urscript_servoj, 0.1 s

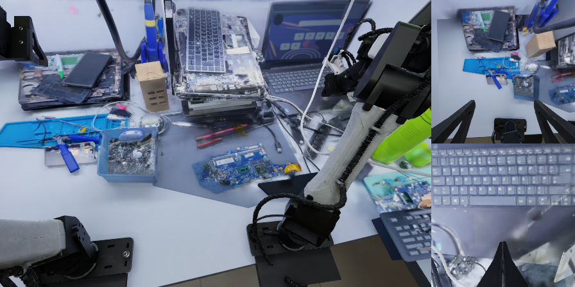R joints -36 128 103 -46 -17 -39, 434 -488 53, 41 7 -91, 11 -99 -3, 0. L joints 14 76 98 -85 5 10, 268 280 311, 46 1 -89, 3 -100 0, 94. Camera -84 -6 551, 55 -12 -82, -12 -99 7
servoj([-0.6328, 2.2413, 1.7909, -0.8091, -0.2994, -0.6867]) # right
rq_move(255) # right
servoj([0.2374, 1.3339, 1.7140, -1.4827, 0.0938, 0.1808]) # left
rq_move(0) # left

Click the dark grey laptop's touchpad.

servoj([-0.6252, 2.2595, 1.8210, -0.8034, -0.2959, -0.6735]) # right
